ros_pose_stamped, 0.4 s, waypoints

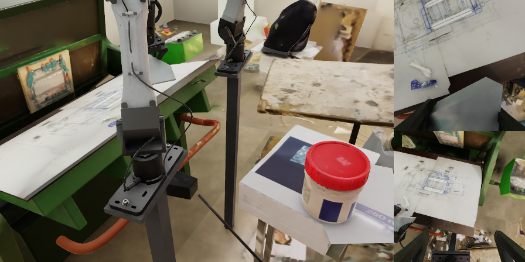R 279 -352 416, 48 0 -88, 2 -100 1, 92. L 226 -80 168, 22 -13 -97, -53 -85 -1, 77. Camera -283 706 559, 33 -75 -58, -93 -37 -4
right_pose: {position: {x: 0.2786, y: -0.3519, z: 0.4157}, orientation: {x: 0.969, y: 0.013, z: 0.245, w: 0.004}}
right_gripper: {position: 0.0922}
left_pose: {position: {x: 0.2257, y: -0.0797, z: 0.1683}, orientation: {x: 0.954, y: -0.273, z: 0.124, w: 0.032}}
left_gripper: {position: 0.0767}

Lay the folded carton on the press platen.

right_pose: {position: {x: 0.2786, y: -0.3519, z: 0.4159}, orientation: {x: 0.969, y: 0.013, z: 0.246, w: 0.004}}
left_pose: {position: {x: 0.3777, y: 0.0054, z: 0.1093}, orientation: {x: 0.993, y: -0.043, z: 0.098, w: -0.048}}
left_gripper: {position: 0.0577}
